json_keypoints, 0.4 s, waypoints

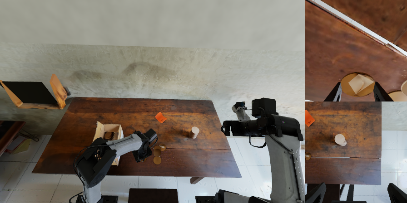R 275 -353 315, 45 0 -89, 0 -100 0, 95. L 238 86 21, -2 -3 -100, 48 -88 1, 49. Camera -49 47 867, 67 -2 -74, 0 -100 3
{"right": {"points": [220.6, -353.7, 421.9, 275.0, -296.2, 315.1, 274.8, -410.8, 314.7]}, "left": {"points": [239.7, 88.9, 140.8, 254.0, 55.5, 21.3, 221.2, 115.9, 20.3]}}

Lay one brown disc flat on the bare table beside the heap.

{"left": {"points": [241.6, 88.6, 134.3, 257.3, 60.6, 14.6, 227.4, 114.7, 14.0]}}
